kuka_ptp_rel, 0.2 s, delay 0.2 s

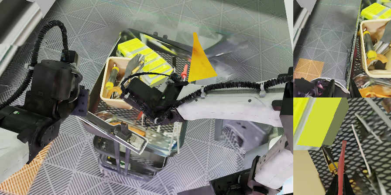R joints 47 107 61 -27 31 93, 320 -97 35, 54 -17 -83, -68 -66 -31, 8. L joints -32 83 51 -14 -8 -8, 347 120 137, 66 -25 -71, -36 -93 1, 24. Camera 49 76 639, 42 -24 -88, -27 -95 13

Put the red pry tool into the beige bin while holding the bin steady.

R: PTP_REL {A1 -2.03, A2 -1.32, A3 5.15, A4 -5.41, A5 -2.91, A6 -3.82}
R: GRIP(0.0)
L: GRIP(23.6)
